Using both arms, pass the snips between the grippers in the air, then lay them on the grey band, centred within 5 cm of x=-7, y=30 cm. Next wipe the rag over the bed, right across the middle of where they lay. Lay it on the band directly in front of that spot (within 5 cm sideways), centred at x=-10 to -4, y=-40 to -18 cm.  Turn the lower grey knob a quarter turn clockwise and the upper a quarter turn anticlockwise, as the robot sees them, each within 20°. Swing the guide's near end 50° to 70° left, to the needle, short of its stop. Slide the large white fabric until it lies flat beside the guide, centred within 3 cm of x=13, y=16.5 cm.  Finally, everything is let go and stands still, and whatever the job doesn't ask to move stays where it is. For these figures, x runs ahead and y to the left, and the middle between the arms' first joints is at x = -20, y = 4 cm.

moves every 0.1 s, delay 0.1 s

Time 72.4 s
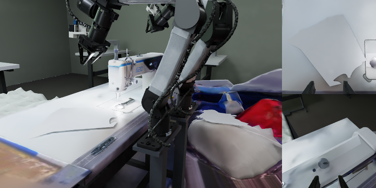C516 R513496521454548575585498553026 L453526431457588522545499589040

L502501501
L502501500
hold
hold
hold
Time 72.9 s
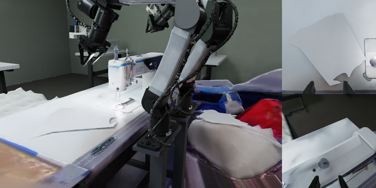C516 R513496521454548575585498553026 L454526431458588522546499589040

hold
hold
L493522505497500493500
L485544509494500486500
L479565513491499480500
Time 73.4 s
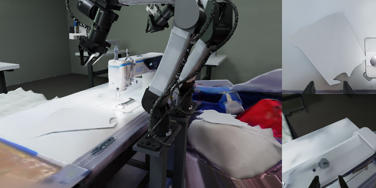C516 R513496521454548575585498553026 L453528431461589521546499589040

L475573515490499478500
L475569515490499480500
L473564516491499482500
L472558517493499485500
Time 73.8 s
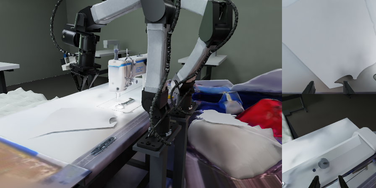C516 R513496521454548575585498553026 L448554434487599507546499589040

L472555517494499487500
L481548513496499492500
L488543509498499496500
L494535505
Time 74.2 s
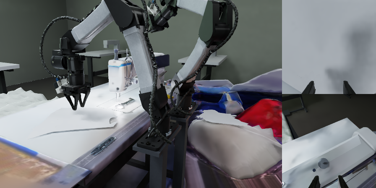C516 R513496521454548575585498553026 L441572438502600500546499589040

L496535503
L499536502
L500536501
L499525502
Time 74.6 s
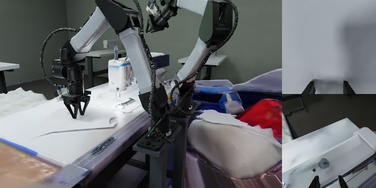C516 R513496521454548575585498553026 L440581439501600500546499589040

L501520501
L501520501
L501520501
L501520501
L501520501
L501520501
L501520501
L511521497497498494500
L520521494494498489500
L529520491492498485500
L535519489491498483500
L538519489490498482500
